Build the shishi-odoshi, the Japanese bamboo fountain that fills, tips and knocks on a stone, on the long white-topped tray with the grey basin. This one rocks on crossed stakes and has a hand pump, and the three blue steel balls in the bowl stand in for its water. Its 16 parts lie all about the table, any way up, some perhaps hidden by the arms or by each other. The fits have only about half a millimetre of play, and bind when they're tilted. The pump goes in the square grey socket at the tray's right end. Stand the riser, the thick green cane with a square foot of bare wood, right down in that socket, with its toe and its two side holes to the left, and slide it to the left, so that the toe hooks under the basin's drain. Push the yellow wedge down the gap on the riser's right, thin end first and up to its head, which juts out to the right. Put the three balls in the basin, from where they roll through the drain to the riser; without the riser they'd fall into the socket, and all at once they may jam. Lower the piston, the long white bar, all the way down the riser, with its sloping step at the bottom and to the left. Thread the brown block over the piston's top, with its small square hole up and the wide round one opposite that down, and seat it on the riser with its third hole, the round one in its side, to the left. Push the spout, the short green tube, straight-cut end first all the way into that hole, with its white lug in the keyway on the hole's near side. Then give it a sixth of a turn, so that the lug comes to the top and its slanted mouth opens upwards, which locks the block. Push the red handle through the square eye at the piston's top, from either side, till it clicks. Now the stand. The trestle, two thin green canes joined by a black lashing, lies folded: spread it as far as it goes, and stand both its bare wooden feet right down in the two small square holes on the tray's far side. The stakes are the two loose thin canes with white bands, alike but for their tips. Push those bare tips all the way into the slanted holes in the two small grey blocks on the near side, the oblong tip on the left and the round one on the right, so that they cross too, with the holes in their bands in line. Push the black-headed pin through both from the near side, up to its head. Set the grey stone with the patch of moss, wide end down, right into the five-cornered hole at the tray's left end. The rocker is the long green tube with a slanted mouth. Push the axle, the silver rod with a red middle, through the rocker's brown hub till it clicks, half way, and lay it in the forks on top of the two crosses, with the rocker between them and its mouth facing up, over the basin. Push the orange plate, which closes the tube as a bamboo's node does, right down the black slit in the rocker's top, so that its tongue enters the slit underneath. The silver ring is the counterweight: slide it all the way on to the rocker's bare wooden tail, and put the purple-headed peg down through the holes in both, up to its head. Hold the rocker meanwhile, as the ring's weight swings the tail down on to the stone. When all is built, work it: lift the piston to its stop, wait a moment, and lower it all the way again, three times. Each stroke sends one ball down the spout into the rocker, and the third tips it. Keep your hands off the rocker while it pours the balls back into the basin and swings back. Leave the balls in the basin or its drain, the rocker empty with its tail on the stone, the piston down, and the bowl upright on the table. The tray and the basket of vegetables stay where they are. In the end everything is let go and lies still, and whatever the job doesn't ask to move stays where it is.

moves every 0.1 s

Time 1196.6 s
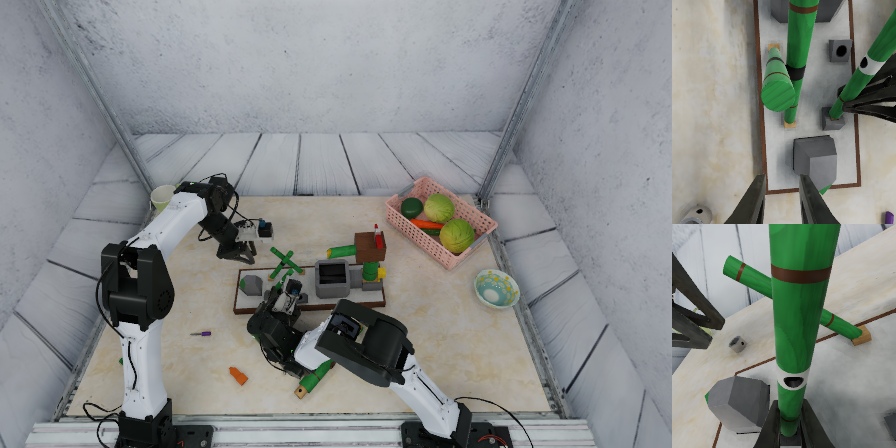C550 R458706366480518596586551508013 L445694383541591494501493400026

R495518494496494495490
R497510498497497497490
R500501501499499499490
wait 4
R500501500499499499514
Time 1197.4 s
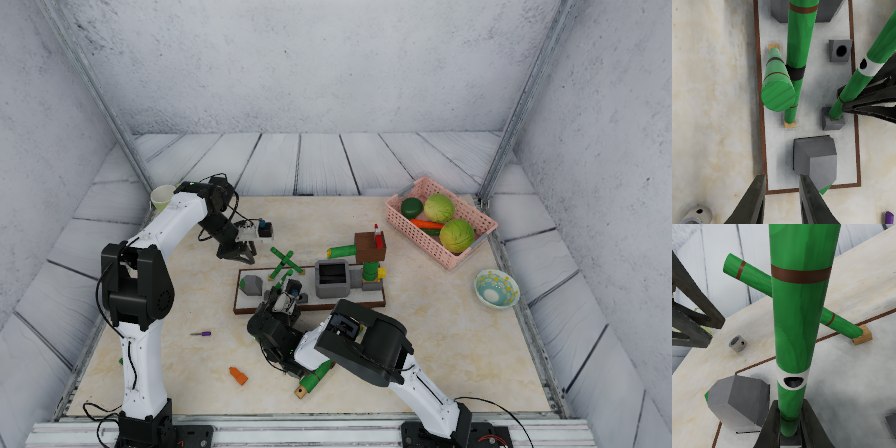C550 R458706366480518596586551508014 L445694383541591494501493400026

R499501500499499499514
R500501500499499499512
R510490509503506502500
R516484516505510504500
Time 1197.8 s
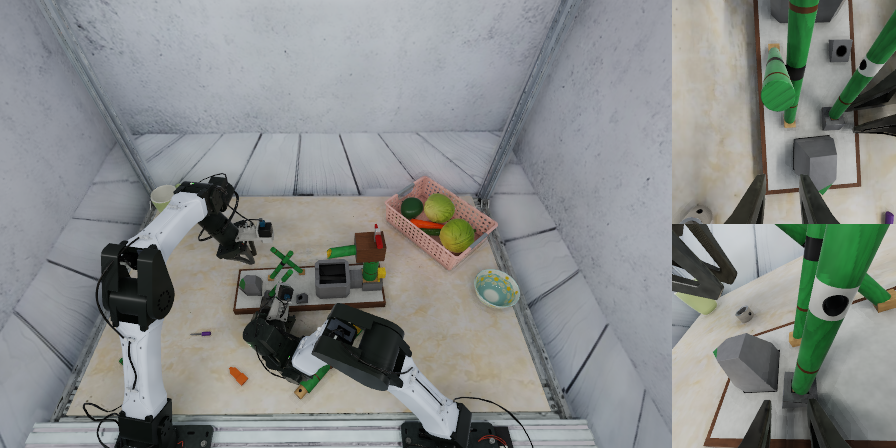C550 R453711361470525592587547515026 L445694383541591494501493400026

R516484516505510504500
R514484513505509504500
R509486508504507503500
R505488504503505503500
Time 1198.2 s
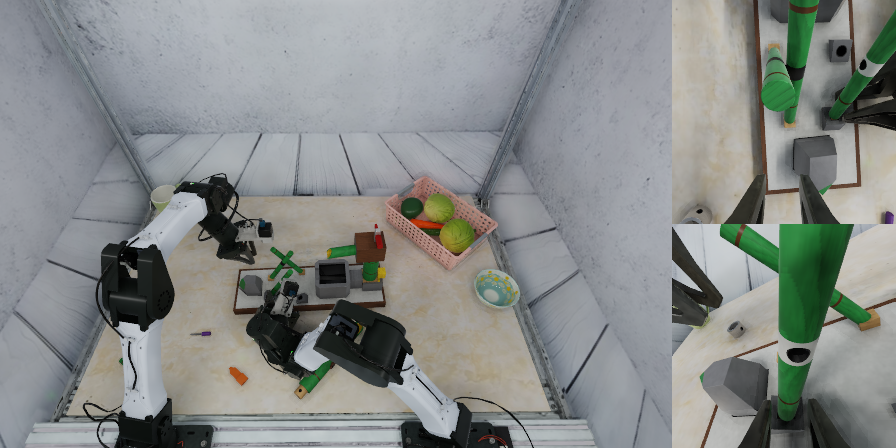C550 R457709365476522595587548510026 L445694383541591494501493400026

R502491502502503502500
R500492501
R499493500
R498494500
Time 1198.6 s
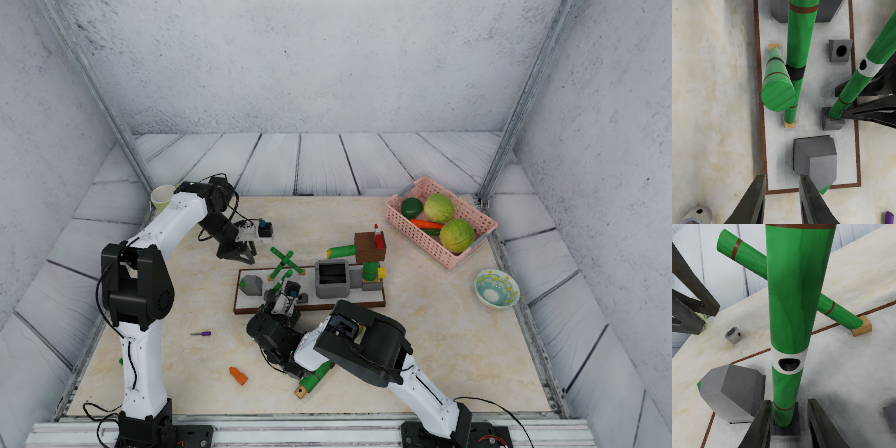C550 R458709365479521595587548509026 L445694383541591494501493400026

R497495500
R497495500
R498496500
R498497500
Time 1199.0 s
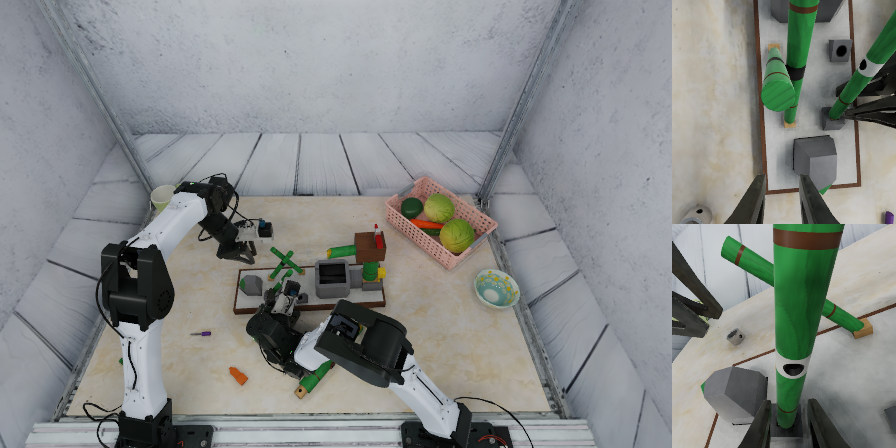C550 R457708365479521595587548509026 L445694383541591494501493400026

R498498499
R498500499
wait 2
R502498492 L496501494498495501508
R504495483501500501500 L491502488497491502508
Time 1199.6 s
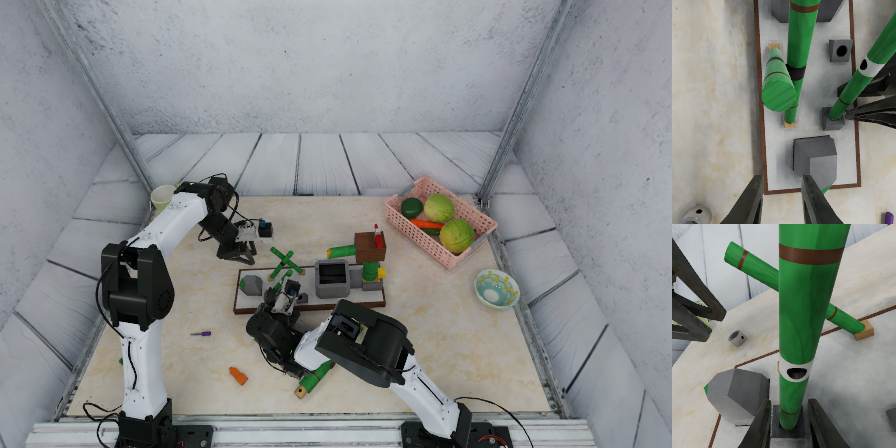C550 R457707365479520596587549509026 L445695383541591494501493400029

R514492476500499498500 L485504479494484504505
R523493470500499494500 L481500474494480506500
R535493476498496489500 L477495476496476506500
R543493484497494485500 L475495477496474507500
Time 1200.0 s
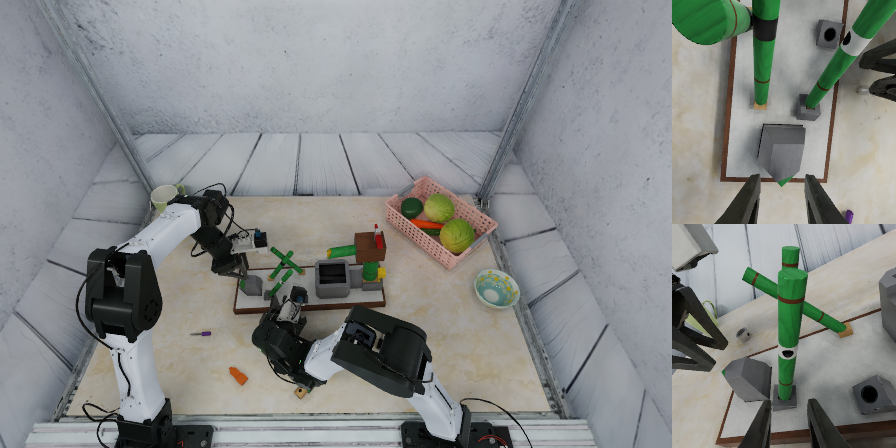C550 R463701357475521595587548512026 L440698373537592491519483403034

R534499491497494485500 L481497485498480505500
R533502495496492482500 L483499486497480505500
R534507496495490479500 L483501485497480505500
R535511494494490478500 L483501484497481505500
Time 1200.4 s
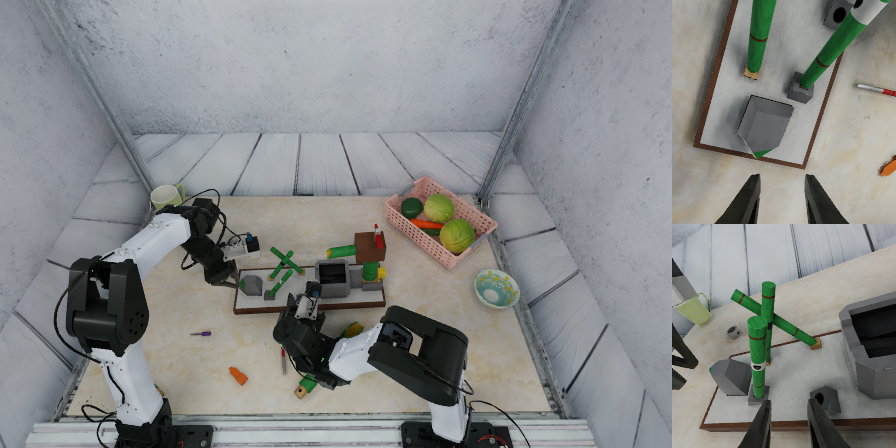C550 R475696356473526593591538516026 L435699367534594493537479410034

R537507494494489479500 L482500484497480505500
R537506493493487478500 L482499484498480505500
R537510492492488478500 L483501483497481505500
R539510491492488478500 L482501483497481505500
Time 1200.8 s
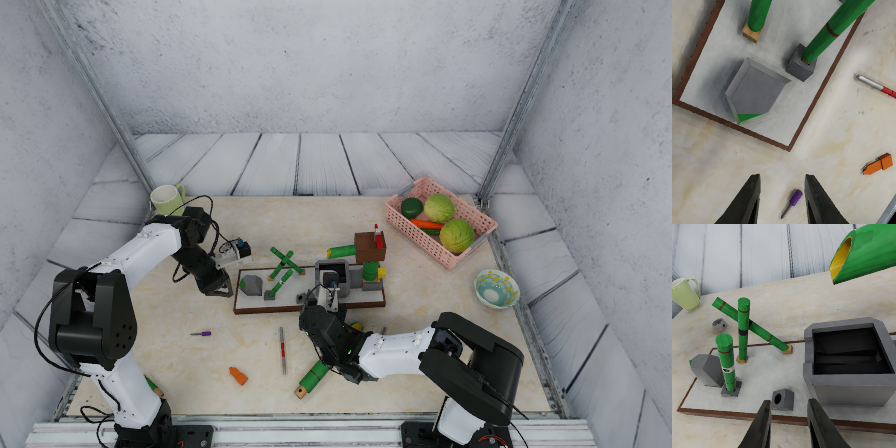C550 R486691355470532590594527522026 L431700362531595494553477418034

R539512490491487477500 L482501484498480505500
R542515489490487476500 L482501483497480505500
R543514489489488477500 L482501482498480505500
R542515487489488477500 L483501483498481505500
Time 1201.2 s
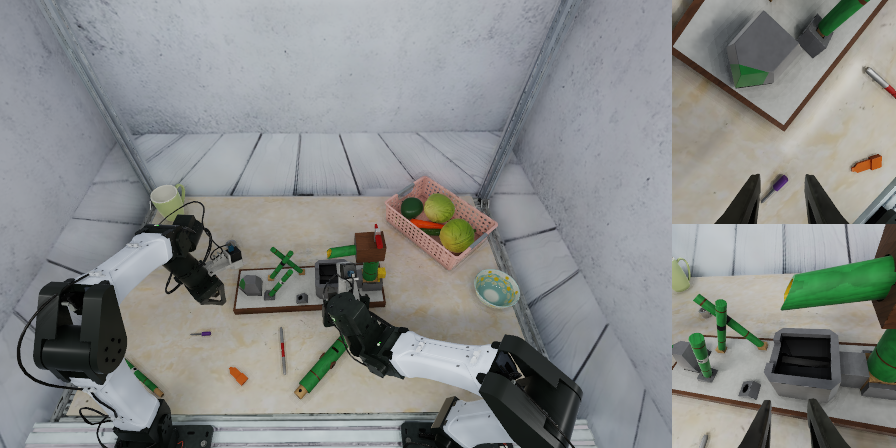C550 R500686355468540586595516528026 L426701356528596495568477430034

R544518486487488477500 L482502482498480505500
R531522486489490481500 L487501488499485504500
R531522486488490482500 L487502489499485504500
R533521486487491483500 L486502487498484504500
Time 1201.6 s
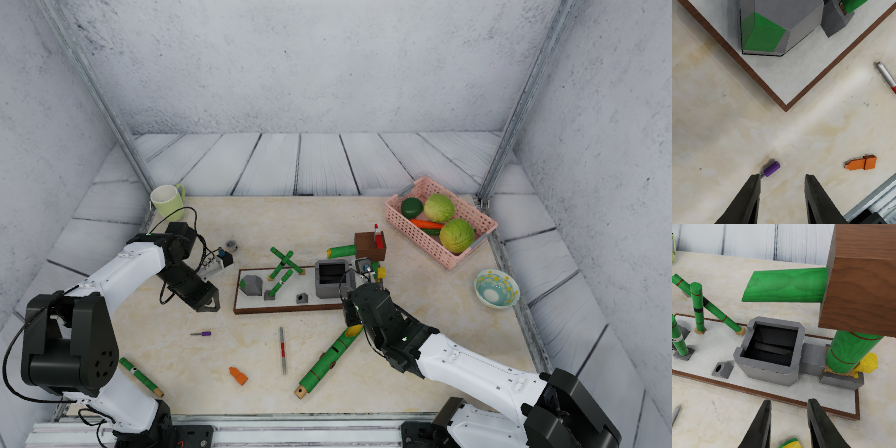C550 R511684353469549582595505532026 L423701352526597496578477441034

R542515487487492483500 L483503483498482504500
R530512489489493487500 L486502487499486504500
R526509488489492489500 L487502487499485504500
R528506490489492490500 L487503487499484504500
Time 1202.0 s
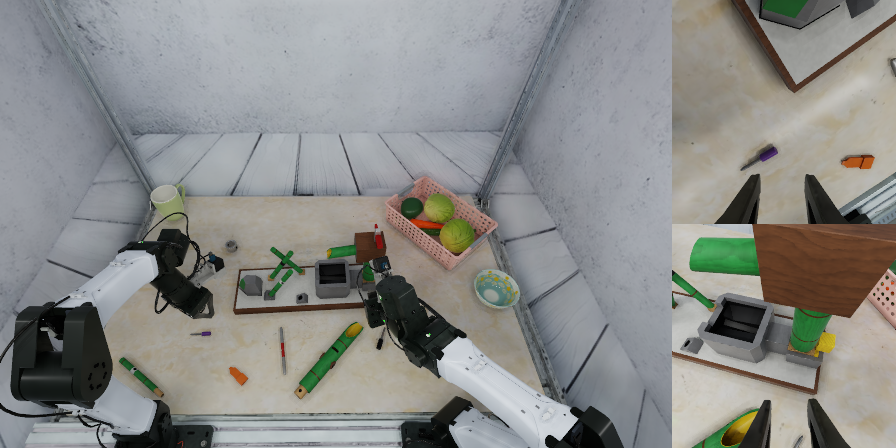C550 R524685352474558577594499533026 L419702348524597497586478453034

R536501491489494490500 L484504483498482504500
R525500492491494493500 L487502487499486504500
R522501490491494494500 L487502488499485504500
R526503489489495495500 L487503486499484504500
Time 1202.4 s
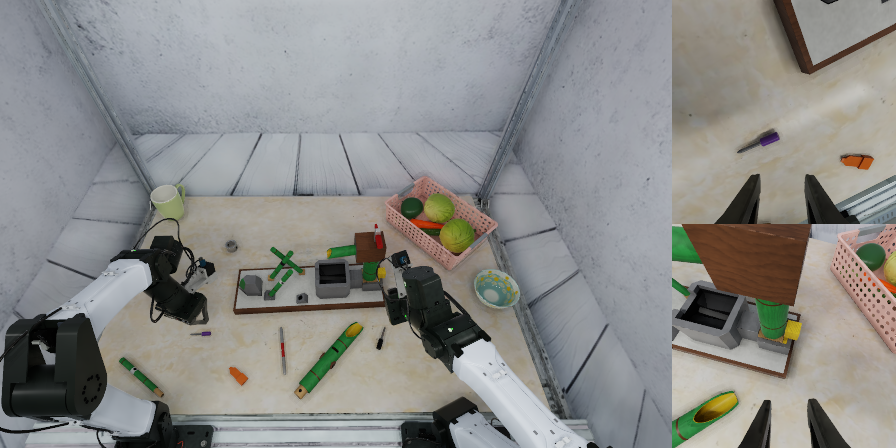C550 R536682351478564574595496532026 L416703344522598498592479466034

R535500490489497495500 L484504482498482504500
R523499492492496496500 L487503487499486504500
R521499491492495498500 L487503488499485504500
R523501490492495499500 L487504486498484504500
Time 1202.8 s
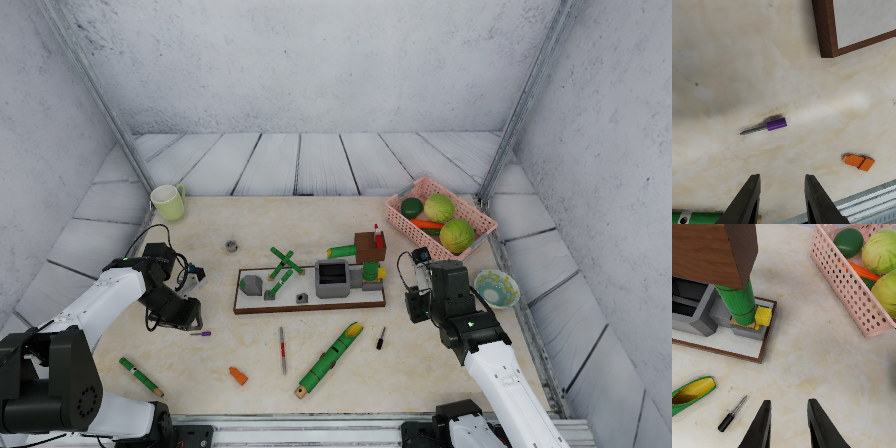C550 R545679349482568571595495530026 L413703340520598499596480478034

R534497492492498500500 L485505482498482505500
R521497493494496500500 L488503486499486504500
R518497493494496502500 L487503486498485504500
R520498493494496503500 L486504485498483504500
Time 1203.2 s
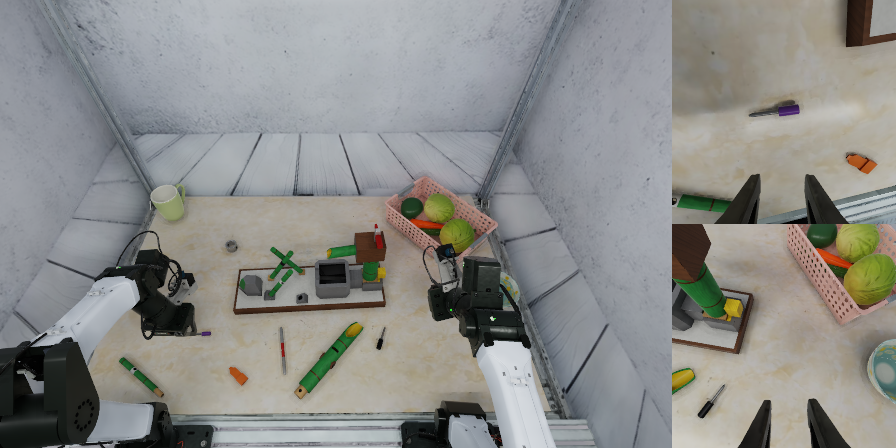C550 R559676348486571569597496523026 L409704336517598500598483494034

R529496494494499503500 L485505481497481504500
R530495495496499504500 L483506477497478505500
R527495495496498505500 L481506475497475505500
R514500496497496505500 L480507473496473506500
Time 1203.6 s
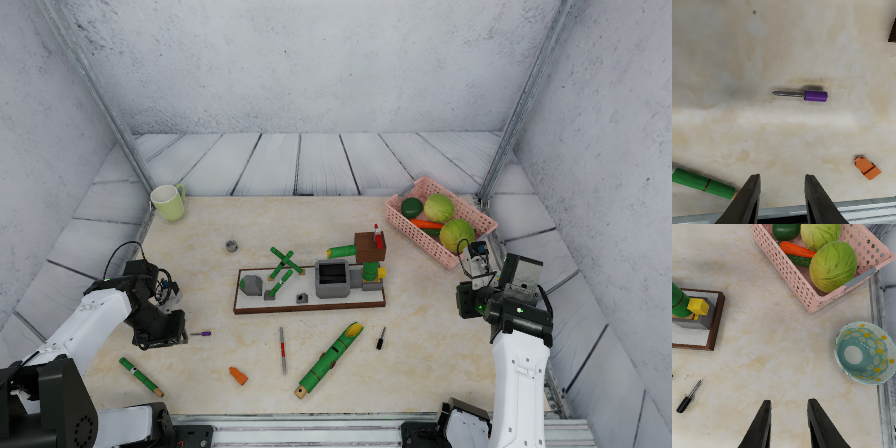C550 R571673346491572569599497515026 L405705331515599501598485511034

R500502499497493504500 L480506473496471506500
R490505500498492504500 L481506473495471506500
R490504501498493503500 L481507473495471505500
R492504501498494503500 L482507472495471505500
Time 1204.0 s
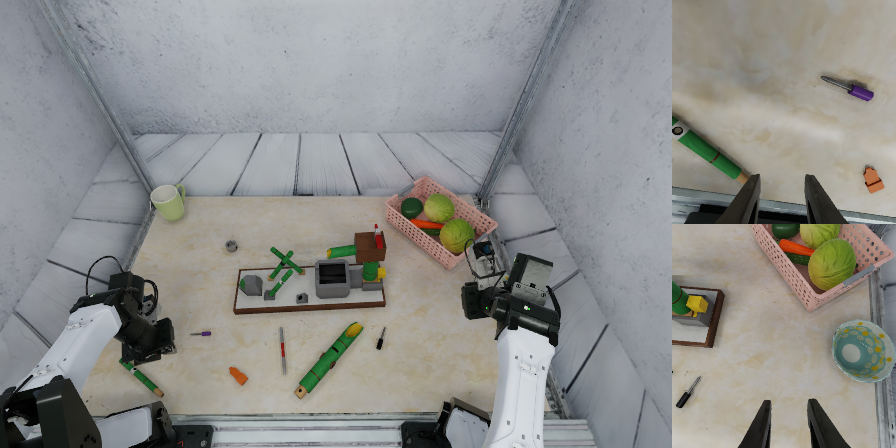C550 R573673346489572568599499517026 L399707323511599502590489542034

R493504501498495503500 L483508472495471505500
R494503501499496502500 L484507473495471505500
R496501501 L484507475496473505500
R498500501 L488506480496479504500
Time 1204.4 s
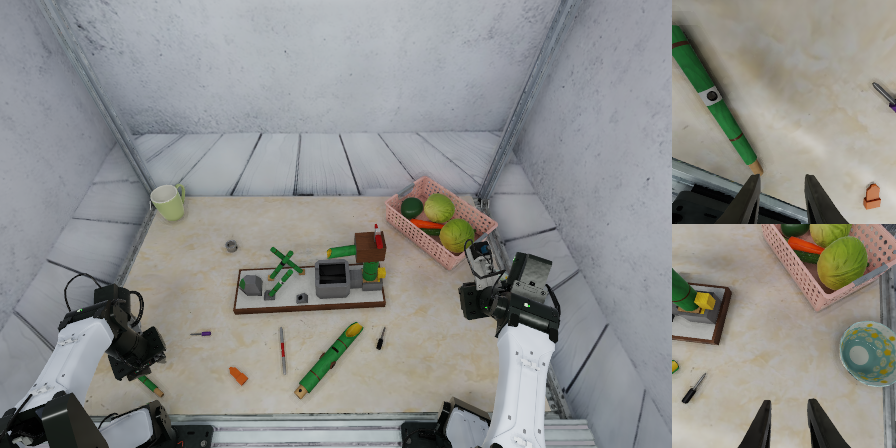C550 R572673346485573567598501520026 L394708317508600503576492565034

L490505481496482504500
L492505483496484503500
L492505483496484503500
L492505483496486503500
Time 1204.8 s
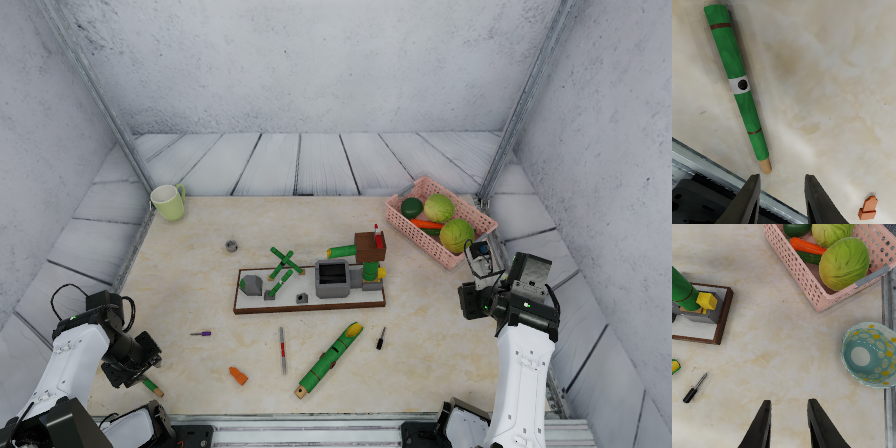C550 R571674346485573567598501521026 L392708314506600502565494575034

L493505484497486503500
L493505484497487503500
L494505484496487503500
L495504486496491503500
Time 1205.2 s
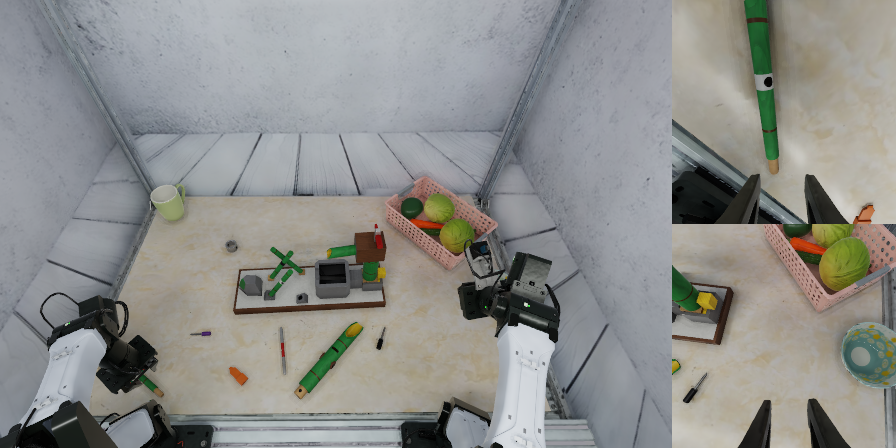C550 R571674346485573567598501521026 L390709312504600502556496582034

L497504489497494502500
L498504490497496502500
L499504491497497502500
L499504491497497502500
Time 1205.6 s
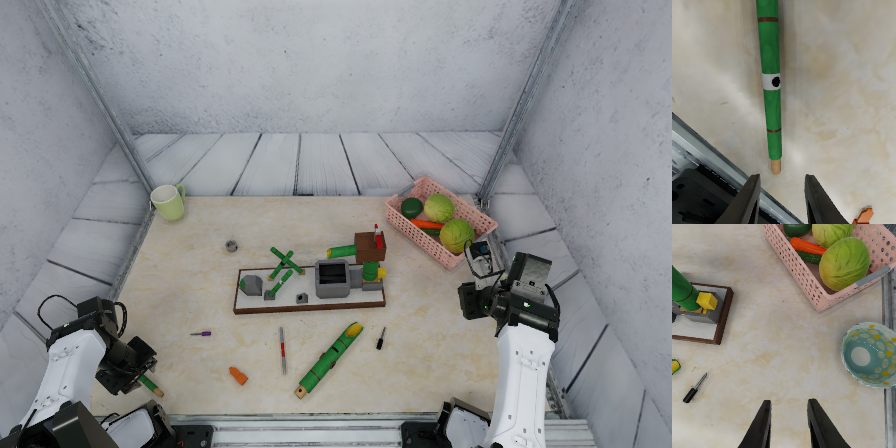C550 R571674346485573567598501521026 L389709311504600502554496584034

L499504491497498502500
L499503493498499501500
L499501496
L499500498
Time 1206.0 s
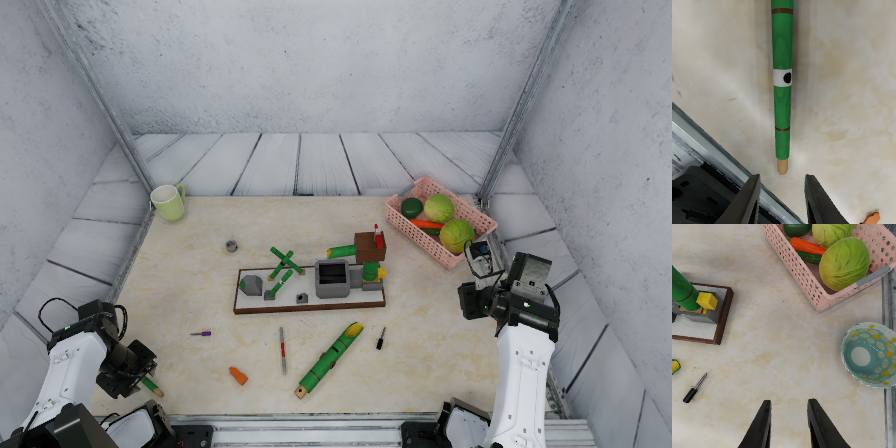C550 R571674346485573567598501521026 L389710309503600500553498585034

hold
hold
hold
L501509500
L502516501
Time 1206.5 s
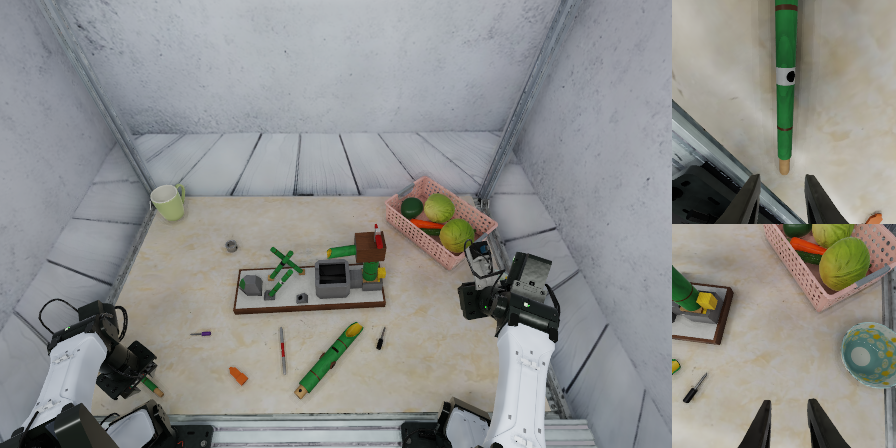C550 R571674346485573567598501521026 L389711308503600499553499585034

L501516502500501499500
L499514506
L497513509
L498513508
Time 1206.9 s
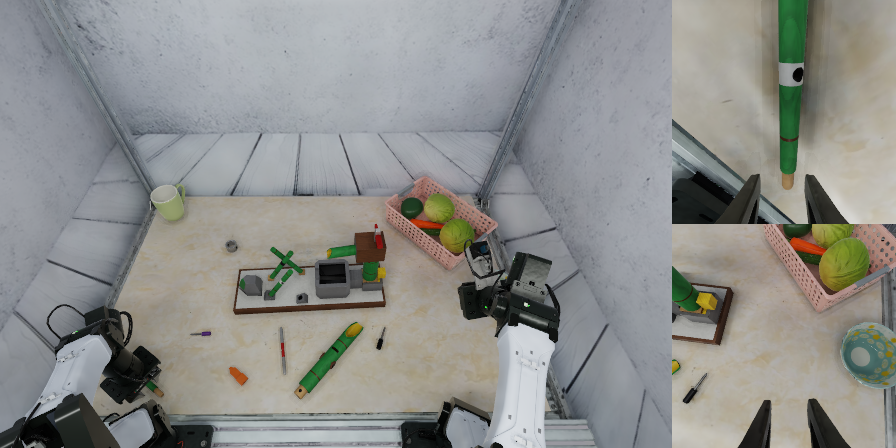C550 R571673346485573567598501521026 L390715307504600497553500585034

L499512507
L498510508
L499507507
L499507507
